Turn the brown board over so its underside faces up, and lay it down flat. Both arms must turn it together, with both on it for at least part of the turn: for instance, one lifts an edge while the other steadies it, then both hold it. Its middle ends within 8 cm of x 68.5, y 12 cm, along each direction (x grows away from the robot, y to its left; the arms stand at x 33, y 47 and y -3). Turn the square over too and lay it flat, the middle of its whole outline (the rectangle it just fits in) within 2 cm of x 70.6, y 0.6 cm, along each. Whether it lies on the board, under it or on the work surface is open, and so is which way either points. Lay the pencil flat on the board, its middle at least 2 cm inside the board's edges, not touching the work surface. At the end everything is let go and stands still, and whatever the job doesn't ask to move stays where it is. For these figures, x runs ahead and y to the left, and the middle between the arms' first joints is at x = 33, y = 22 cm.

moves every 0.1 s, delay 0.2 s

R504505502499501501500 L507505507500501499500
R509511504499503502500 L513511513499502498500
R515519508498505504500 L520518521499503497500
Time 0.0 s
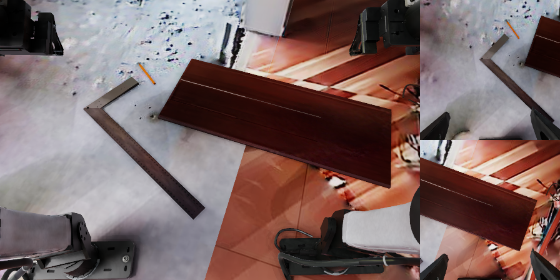C557 R573580344501588547600499500092 L425580342500588548600500500092

R518524510497505506500 L525523525498503497500
R518526511496505507500 L527524526498502496500
R511519509497502506500 L518517517498500497500
R511519509498502506500 L518517517498500497500
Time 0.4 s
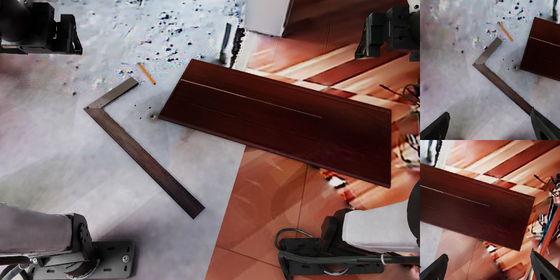C557 R579586347501590544600502492092 L433587350505588547600497494092

R514521511499503506500 L521517521499501497500
R518527512498505507500 L526522525499503496500
R512522509497503506500 L519519517498501497500
R512521509497503506500 L520518517498502497500
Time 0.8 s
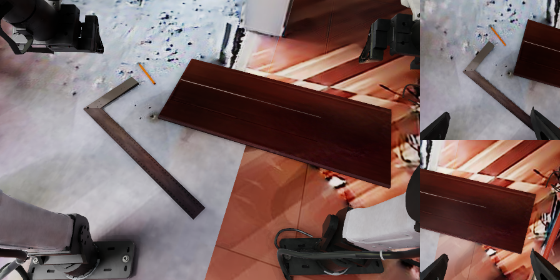C557 R584592350500591542599506487092 L439592358508588546600495492092

R514522511498504507500 L524518521499502496500
R519527512498505508500 L529523526498503496500
R512523508497504507500 L522519517497502496500
R512522508498504507500 L523518517498503496500
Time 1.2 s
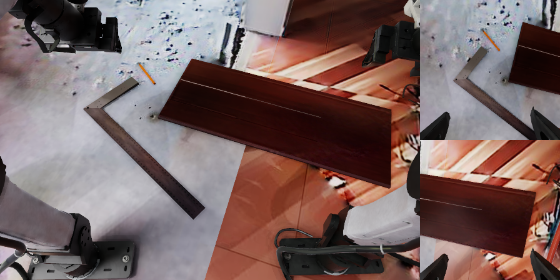C557 R590599353498592539598510481092 L445598365511588545599492490092

R514522511499505507500 L526516521500503495500
R519527512498506508500 L532521525499504494500
R512523508497505507500 L524518517498503495500
R512523508497505507500 L524515518498503495500
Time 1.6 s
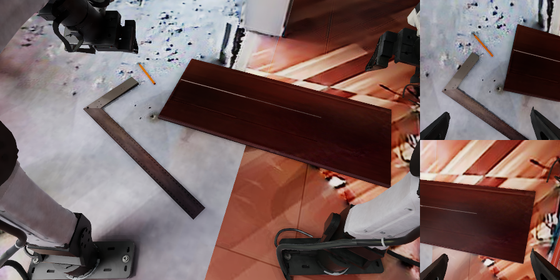C557 R595606356495593537596514476092 L451605372515589543599490487092

R515523510498506507500 L527512522500504495500
R520527512498507508500 L533514529501505494500
R515520510499506507500 L527507522501504495500
R514518511499506506500 L527505523502503494500
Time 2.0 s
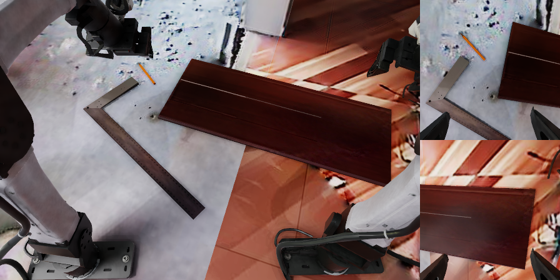C557 R600614358492594533594518470092 L457614378519590539598486484092

R517517514500506506500 L529504527503504494500
R522521516500507507500 L534510532502504493500
R518515513501506506500 L527508522501504494500
R517514513501506505500 L528508522501504494500
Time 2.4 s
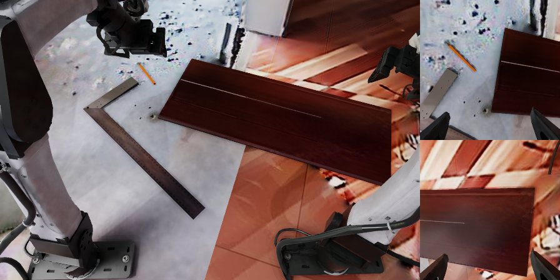C557 R605622360489595529590522464092 L464619385523590538597483482092

R519514516501507505500 L530506526502504494500
R524519518500508506500 L535509532502505493500
R518516513500506505500 L528508522501504494500
R517516512501506505500 L528509522501504494500
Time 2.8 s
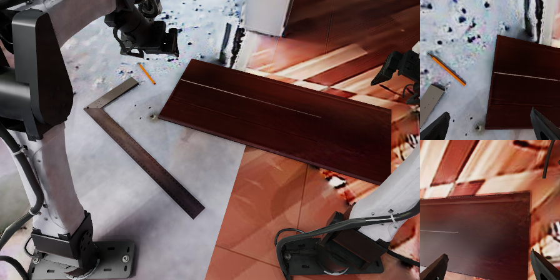C557 R611628363486595527587525457092 L470625393527589536596480479092

R518515514502506505500 L531507527502504494500
R522520516501507506500 L536510532502505493500
R516517512500506505500 L529510522501504494500
R511518511501505504500 L528512519500504494500
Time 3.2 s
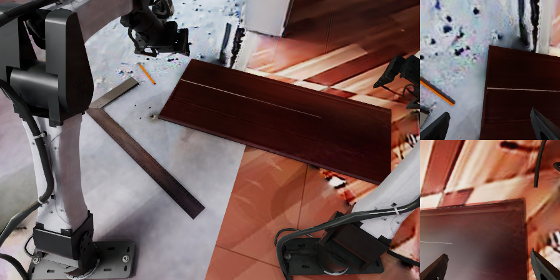C557 R616634366483595526583528452092 L477630401531588535594476476092

R509517511502504503500 L530510523501504494500
R509520511502504503500 L534513527501505494500
R506524508501503503500 L531522518500505495500
R503523506501502503500 L525525512500504495500
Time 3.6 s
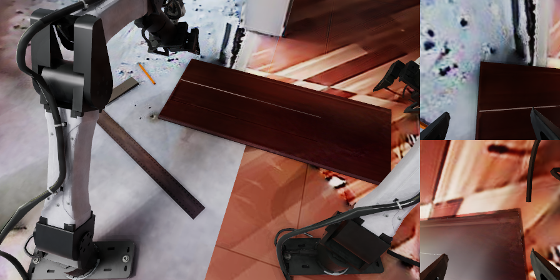C557 R618640368482595526581529449092 L483636408535587534592473473092

R499521503501502503500 L520521509501503496500
R497518499500501504500 L516509507501502496500
R496517498499501504500 L514507505501501497500
R497515500500501503500 L513506504502501497500
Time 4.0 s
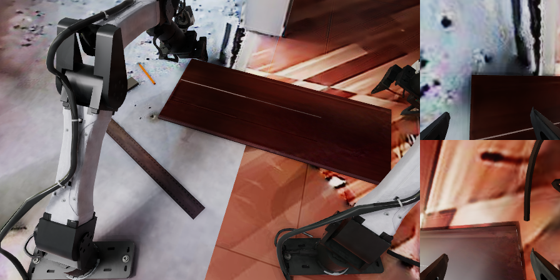C557 R620645370483595527580529448092 L487646411537588531591471472092

R497516500500501503500 L513508504502501497500
R497515499499501504500 L511512499
R497513499499501504500 L509515496
R497513500499501503500 L508516495498502499500
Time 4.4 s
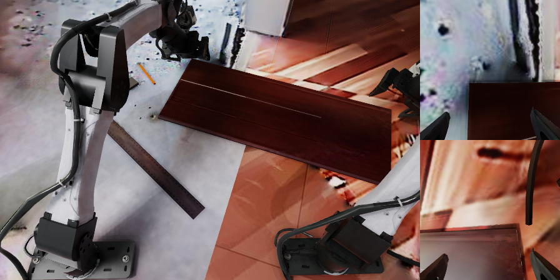C557 R620647370483595527580529448092 L489646413538586534591471471092

R497514500500501503500 L507516496
R497515500500501503500 L507517495498502499500
R497514499499501504500 L507516495498502499500
R497513499499501504500 L507515496
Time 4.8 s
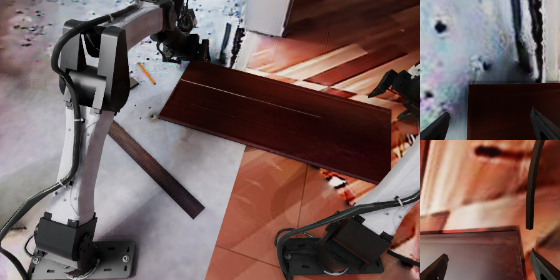C557 R620648370483595528580529448092 L489648412538586534591471471092

R497512500500500503500 L507514496
R497510500500500503500 L507512496
R497509500500500503500 L507511496
R497509500500501503500 L508510496
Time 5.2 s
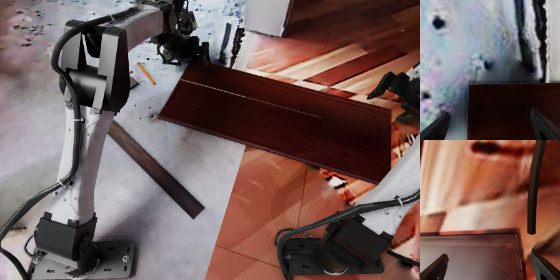C557 R620650370483595527580529448092 L489650412538586534591471471092

R497509499500501503500 L507510496
R497508499499501503500 L507510496
R497507499499500503500 L507509496
R498505500 L505509495
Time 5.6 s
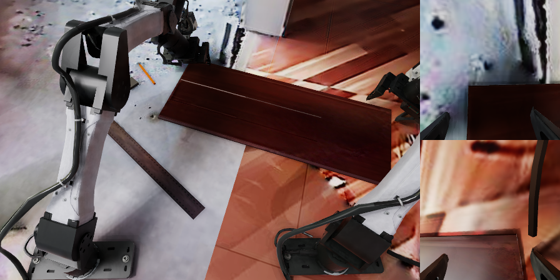C557 R619650370483595527580530448092 L489650413539586534591471470092

R499505500 L504509496
R499505500 L503509496
R498505500 L503509496
R498505500 L502509496
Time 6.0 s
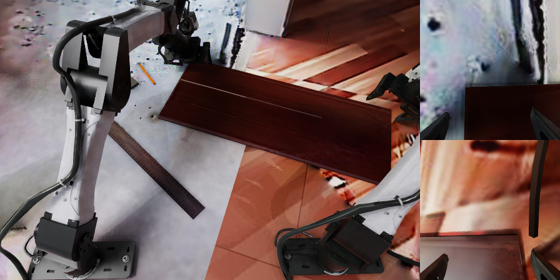C557 R619650370482594528579531447092 L490650413539585534591470470092

R498505500 L502509496
R498505500 L502509496
R498505499 L502509496
R498505499 L501509496
R498505499 L501508496
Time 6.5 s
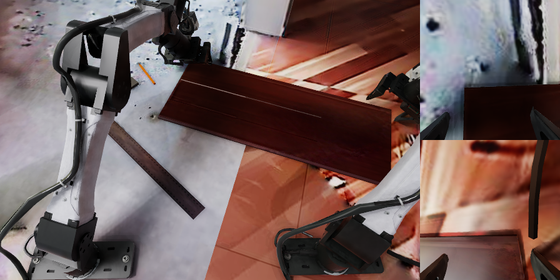C557 R619650370482594528579531447092 L490650413540585534590470470092

R498505499 L501509496
R498505499 L501508496
R498505499 L501508496
R497505499 L502507496
R497504500 L503506496
R495503502 L505504495498500500500
R494502503 L506502494
R492501503 L509502493
R490501504 L510501492
R487501505 L510501491
R484501506 L510501492497498500500
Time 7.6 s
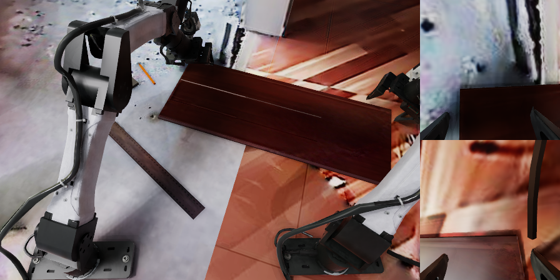C557 R619650370482594528579531446092 L492650412540585534590470469092

R482500506 L508500492497498500500
R482500505 L509499491497498499500
R481496505500498501500 L508496490496498499500
R479493506500497501500 L507492489495497499500
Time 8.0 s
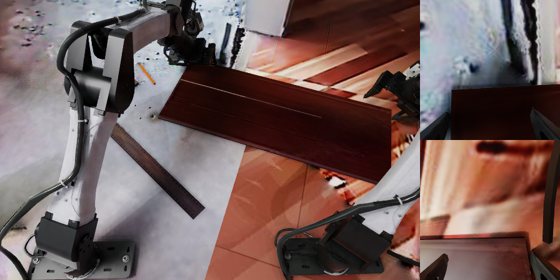C557 R618650372482595527578530446092 L494650412539585535591471469092

R474490509500495501500 L500489488494496499500
R469487513501494502500 L494486487493495500500
R464486519502492503500 L486486486492494500500
R459485524503491504500 L479486486491492500500
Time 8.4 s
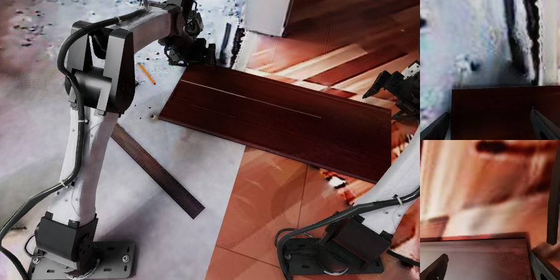C557 R617651372485596525580526446092 L493650411537587533592472471092

R457485527504491505500 L475487487491492499500
R458486528505491506500 L475488489492492498500
R462487525506492506500 L478489490494493498500
R465488523506493506500 L480491490495493498500
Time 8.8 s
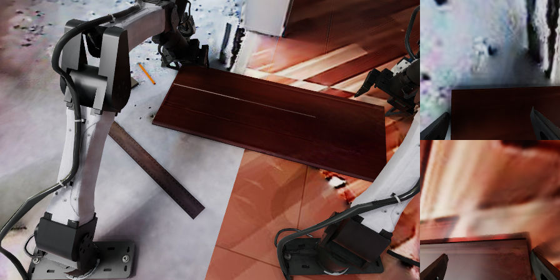C557 R612651375486597522583524450092 L486650408533590528594473479092

R471490519506494507500 L483493491496495498500
R475492517506494507500 L484495493496495498500
R479494515505495507500 L485496495497496498500
R481495513505495507500 L484498496497496498500
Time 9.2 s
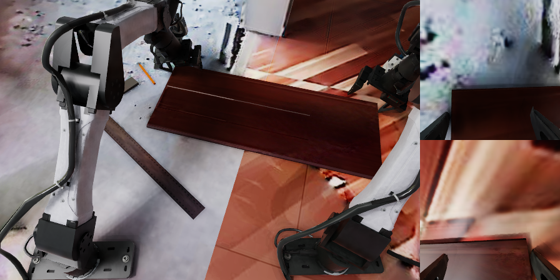C557 R610651377485596521584524452092 L482650407533591527594472481091

R485495511505495506500 L484498497497497499500
R488495508505496506500 L484498497497497500500
R491495507505496506500 L482498499497497500500
R494495506504496506500 L482498499497497501500
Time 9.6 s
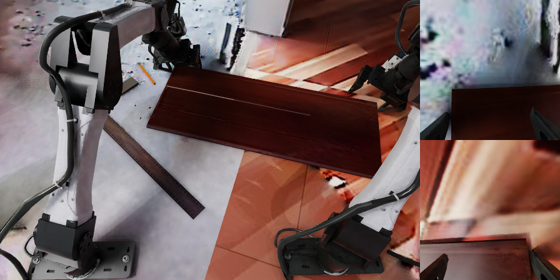C557 R610651377484596522584525452092 L482650407535590527593469482091

R495495505504496505500 L481498500498497501500
R496498505504496503500 L481500502498497502500
R497501504503497502500 L480502502498497502500
R497503504503497501500 L480504503499497502500
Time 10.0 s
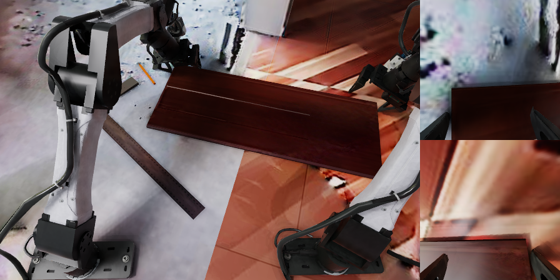C557 R610651377480595523583529453092 L482649406536590526593468481091

R497504504502497501500 L481506503499496503500
R497504504502497501500 L480506502498496503500
R497504504502497501500 L480506501498496504500
R497504504502496501500 L480506502498496504500
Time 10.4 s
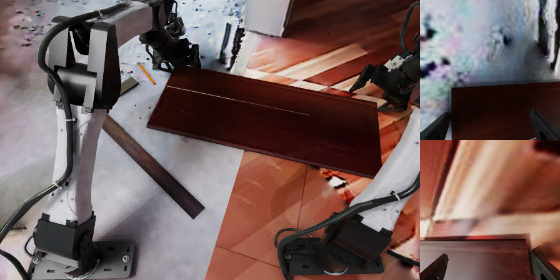C557 R610651378479595524583530453092 L482649406537589525592467481091

R497504504502496500500 L480506502498496504500
R497504504502496500500 L481506502499496503500
R497504503502497500500 L481506503499496503500
R497504503502497500500 L480507501498496504500
R496505503502497500500 L480506501498496504500
R496505503502497500500 L480506501498496504500
R496505503501497501500 L480506501498496504500
R496505502501497501500 L480506502498496504500
R496505502501497500500 L480506502498496504500
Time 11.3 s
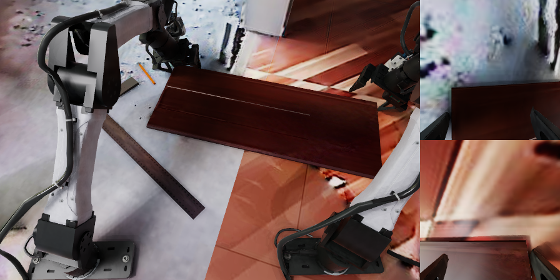C557 R610650378479595525583531453092 L482649406537589525592467481091

R496505502501497500500 L481506502499496503500
R496504501501497501500 L482506503499496503500
R495504501501497501500 L483506501498496504500
R494503500 L486505500498497504500
R493503499 L490504500498497504500
R492502498501498500500 L492504501499497503500
R491502497 L494503502499497503500
R490501496500499501500 L496503500499498504500
R489500496 L499502500499498504500
R489501496 L499502500499498503500
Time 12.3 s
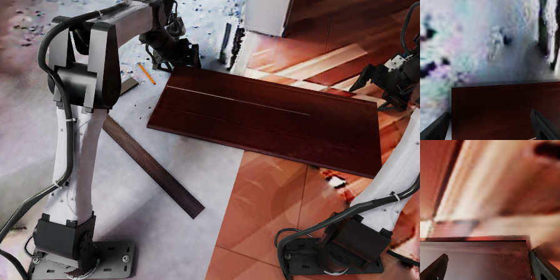C557 R610650378480594526583530454092 L482649406537590525592467481091

R488500496 L501501500499498503500
R487499496 L503499499
R485498497 L504498498
R484497497 L505497498
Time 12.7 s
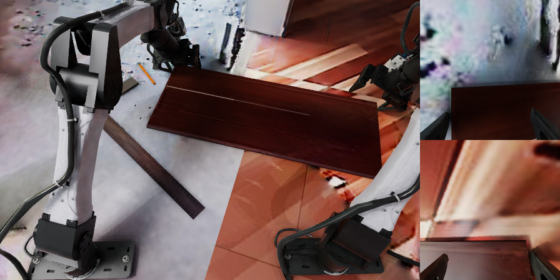C557 R610650378480594526583530454092 L482650406535590525593469481091

R483496498 L506496498
R482495498 L507495498
R482495498 L508494498
R482494498 L508494498
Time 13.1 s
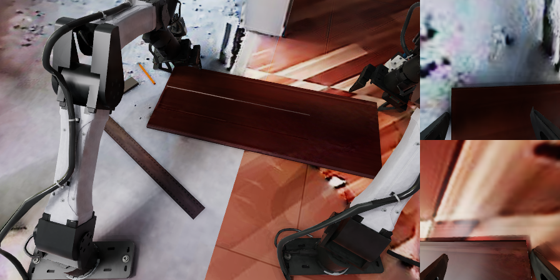C557 R610650378480594526583530454092 L482650406533591525594471482091

R482494499 L508494498
R482494499 L508493497
R482494499 L508493497
R482494499 L508493498
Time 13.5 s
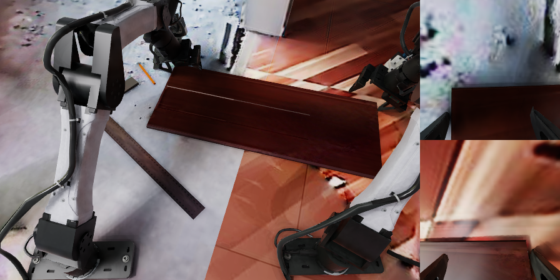C557 R610651378481595526583530454092 L482650406532591525594472483091

R482494499 L507493498
R482494499 L507493498
R482494499 L507493498500501497500
R482494499 L507494498500501497500
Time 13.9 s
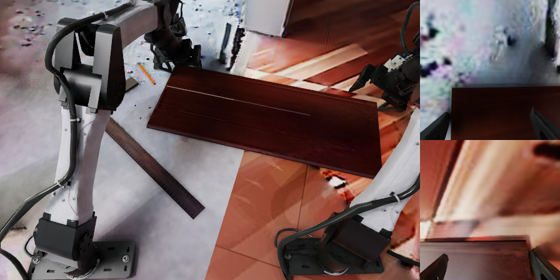C557 R610651378481595526583530454092 L482650406531592525595472484091

R482494499 L507494499500501497500
R482494499 L507494499501502497500
R483494500 L507493499501502497500
R483494500501499503500 L507494499501502497500
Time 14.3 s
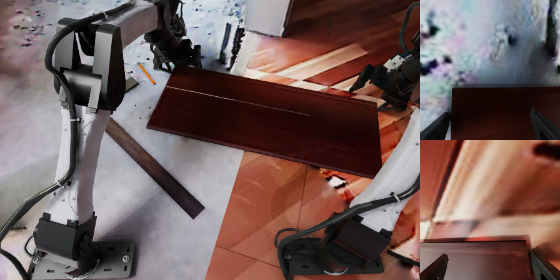C557 R610651378482595526584529454092 L482650406531592524595472485091

R483494500501499503500 L506494498500502498500
R483494500500499503500 L506495498500502498500
R483494500500499504500 L506494500501502497500
R483493500500499504500 L507494500501502497500
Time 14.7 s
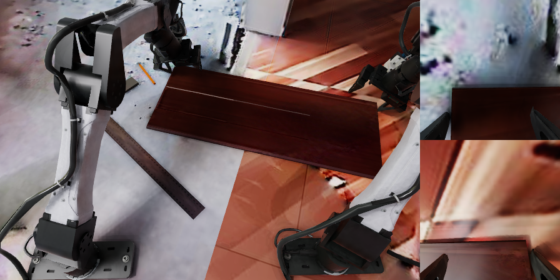C557 R610651378483595526584528454092 L482650406531592524595472485091

R484493501501499504500 L507495499501502498500
R484493501501499504500 L506495499501502498500
R485493502501498504500 L506495499501502498500
R485493503502498504500 L506495499501502498500
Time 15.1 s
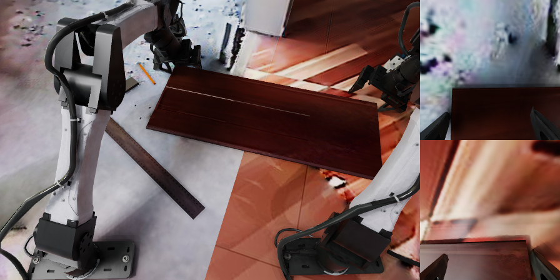C557 R610651377483595525584527453092 L482650406531592524595472485091

R485493504502498504500 L506495499501502498500
R485493504502498505500 L506495499501502498500
R485493504502498505500 L506495499501502498500
R485493504502498505500 L506495499501502498500
R485493504502498505500 L506494499501502498500
R485493504502498505500 L506495499501502498500
R485493504502498505500 L507495499501502497500
R484493505502498505500 L507495499501502497500
R483493505503498505500 L508495498501502497500
R482493505503498505500 L509495498502502497500
R481493505504498505500 L511495497502502497500
R480493507504498505500 L512495496502502497500
R478492507505498505500 L513494496503502497500
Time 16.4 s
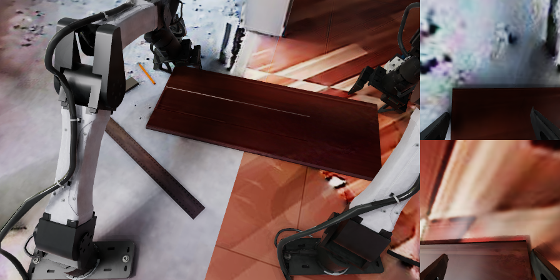C557 R609651376484596525584526452092 L482650406531592524595472485091

R477491508505498505500 L514494495503503496500
R476489508506497506500 L515492494503503496500
R475487508506497507500 L516490494504504495500
R474483508508497507500 L517486493505504495500
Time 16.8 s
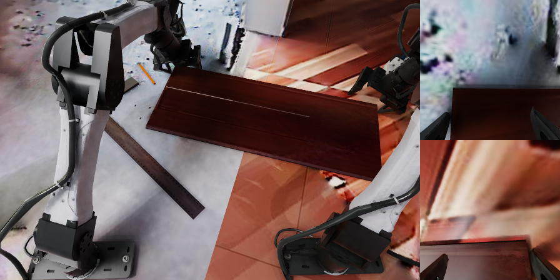C557 R609651376486596526584525452092 L482650406531591526595472486091

R474479509509497507500 L518483492505504494500
R474474511512496507500 L518478492506505493500
R474469513515495507500 L518473491507505492500
R475461514518495508500 L518466490509505491500
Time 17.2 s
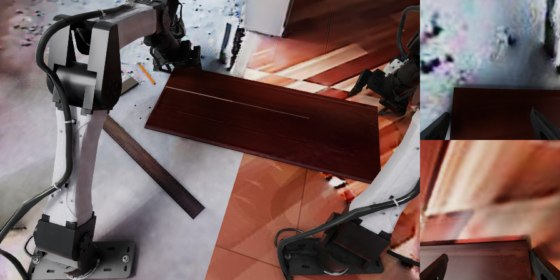C557 R609651374488596526584524451092 L482650406531590530595472485092

R475454515521494508500 L518459488511506490500
R475447516525493508500 L518450488513507489500
R475442517527492507500 L518442488515507487500
R474440515528490507500 L518438488517508486500
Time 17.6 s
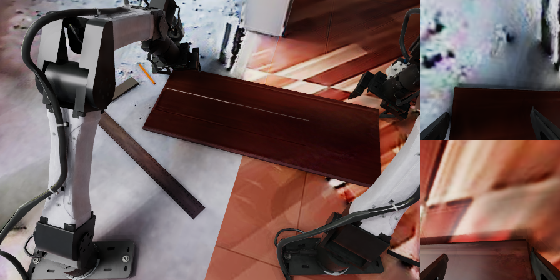C557 R608647371489594532584526452092 L481648404533588536594472483092

R474441513528489507500 L518437487517509486500
R474442511529488506500 L517439485516510486500
R473443510529488506500 L517440484517511486500
R472442509528487505500 L516441484517511486500
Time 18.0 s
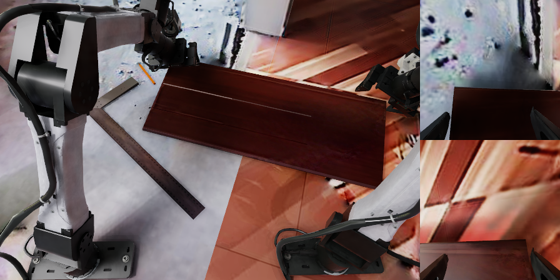C557 R607638369490588546584532457092 L481639402537580547593470478092

R472442508528487505500 L516441483518512486500
R472443509529486504500 L516442484518512487500
R472444508528486503500 L516442484518512488500
R472445508528486503500 L516443486519511489500
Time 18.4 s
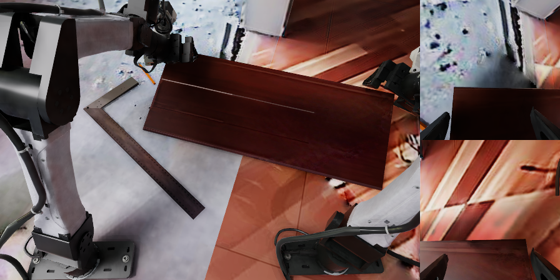C557 R607629367491579560586537464092 L480630399542570557591467473092

R472445508528486502500 L516443487520511489500
R471446509527486501500 L516444487520511490500
R470447508526486501500 L515445487520511491500
R471449509526486501500 L515446489520511491500
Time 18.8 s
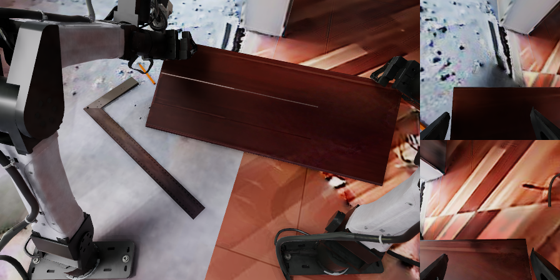C557 R607621366494568573588539471092 L481623398546559566589467467092

R471450508526486501500 L516447490520511492500
R472452509525486501500 L515449491520511492500
R472452508525486501500 L515450491520511493500
R472453508524486500500 L514450491520511493500
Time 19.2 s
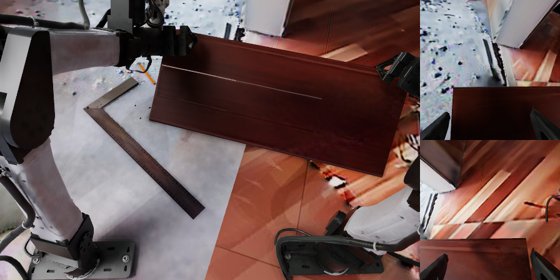C557 R607614366497555583590538478092 L481616399549547573587469461092

R471454507524485500500 L514450491521510494500
R471456508523485499500 L513451492521510494500
R472458507523485499500 L513453492521510494500
R472460507522485498500 L513455493521510495500
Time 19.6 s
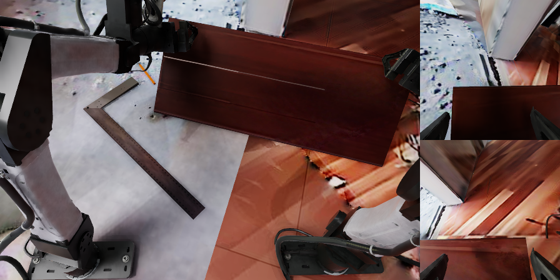C557 R608607368500540592592536484092 L482611401552534578585472456092

R472462507521485498500 L513459494520510495500
R472465506520485497500 L513463495520509496500
R473468506519485497500 L512470496519509497500
R473474506517484496500 L512478496516508498500
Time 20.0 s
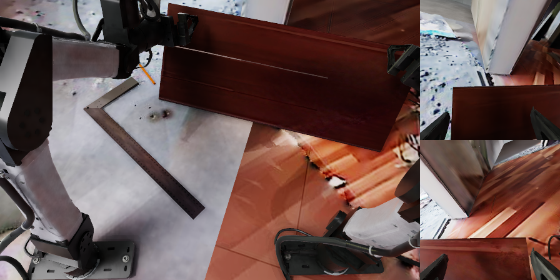C557 R609601369502521598594533491092 L483602403554517582583476450092

R474479507515484495500 L512482495515508499500
R474482506513485493500 L511481494516508500500
R474483506512485490500 L510480493517508501500
R474483506512485488500 L510480493517507502500
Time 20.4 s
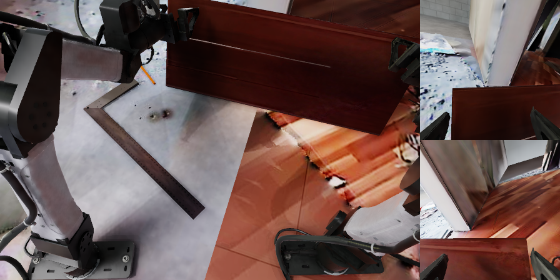C557 R609597371502506600596529496092 L483599406555505583582480447092

R474483506512485486500 L509480493516506503500
R474483505511486486500 L507480494516506504500
R475483505511486485500 L506479494516505504500
R477482505509487485500 L504478494516505503500
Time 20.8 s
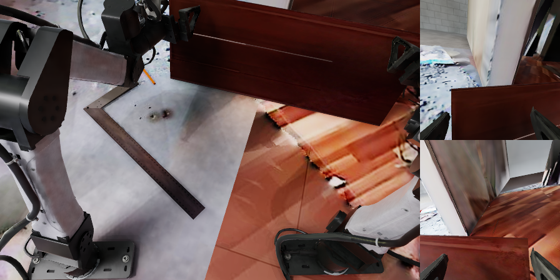C557 R609596371502495600598520499092 L484598407556497583582486444092

R478483504508487485500 L502476495515505503500
R479482503507488486500 L500475495514504503500
R481481503507488486500 L499473495513504503500
R482480502506489487500 L499472496513503503500
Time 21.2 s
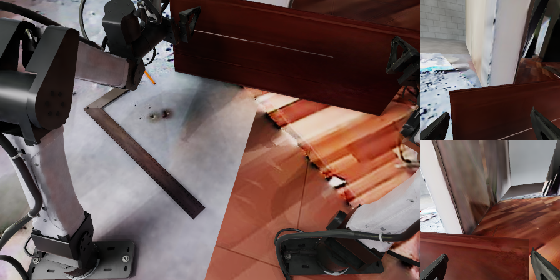C557 R609595372500490599599514502092 L484598407558493581581490442092

R483480502506489487500 L499472496513503503500
R483479501506490488500 L500472496512502502500
R484479502505490488500 L500472496512502502500
R484479502505491489500 L500471496512502502500
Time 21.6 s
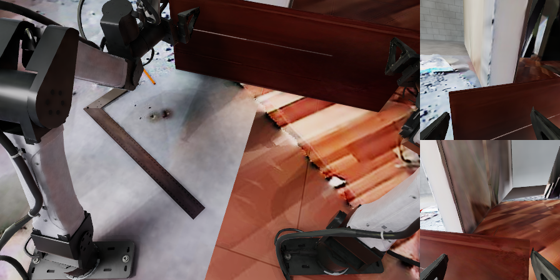C557 R609596372498489599599512503092 L484599407559493580580492441092

R484479502505491489500 L500472496512502502500
R484479502505491489500 L500471496512502502500
R484479502505491489500 L500472496512502502500
R484478502505491489500 L500471496512502501500
R484478502505491489500 L500472496512502501500
R484478502505491489500 L500472496511502501500
R484478502505491489500 L500473496511501502500
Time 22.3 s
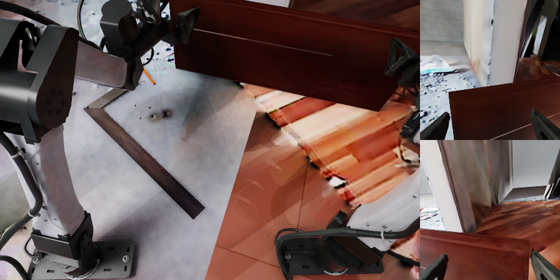C557 R609596372498489599599511503092 L484598407559492580580493440092

R484478502505491489500 L500472496511501502500
R484478502505491489500 L500472496511501502500
R483478502505491489500 L500472496511501501500
R484479502505491490500 L501473496510502501500
R485479502505491491500 L501474496509502501500
